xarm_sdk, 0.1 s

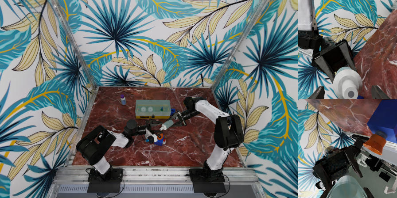R 263 -85 178, -29 88 -37, -72 -46 -52, 40. L 228 -28 186, 13 -99 3, -51 -9 -86, 60. Camera -106 55 889, 62 -1 -78, 0 -100 1
right.set_servo_cartesian([263.1, -84.9, 178.3, -125.4, 50.0, -10.2])
right.set_gripper_position(366)
left.set_servo_cartesian([228.5, -27.5, 185.7, -88.0, -30.9, -173.5])
left.set_gripper_position(553)

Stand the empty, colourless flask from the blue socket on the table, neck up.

right.set_servo_cartesian([260.2, -83.8, 185.2, -123.5, 50.4, -9.0])
right.set_gripper_position(310)
left.set_servo_cartesian([234.2, -39.6, 193.0, -86.4, -29.0, -172.8])
left.set_gripper_position(545)
